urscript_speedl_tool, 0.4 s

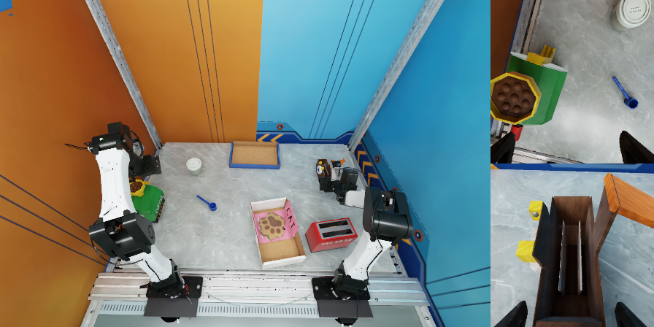R 410 833 585, -3 59 81, 100 0 4, 77. L -374 612 450, -4 96 28, 95 -4 30, 93. Camera 882, 0 77 64, 100 0 0

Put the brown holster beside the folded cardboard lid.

speedl(in_tool([0.001, 0.001, 0.000, 0.00, 0.00, 0.00]), a=5) # right
rq_move(45) # right
speedl(in_tool([-0.065, -0.185, 0.058, -0.01, 0.29, 0.48]), a=5) # left
rq_move(1) # left
